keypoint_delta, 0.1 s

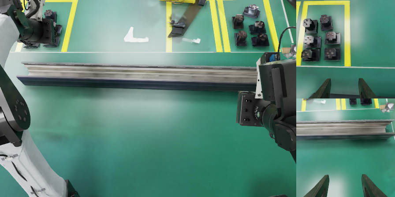R 212 532 244, 6 82 57, 100 -1 -8, 55. L -349 581 524, 0 81 59, 100 2 -4, 45. Camera 699, -5 89 44, 100 6 0

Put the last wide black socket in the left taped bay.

R500500500505500500496500500 L510492486498502500489499499
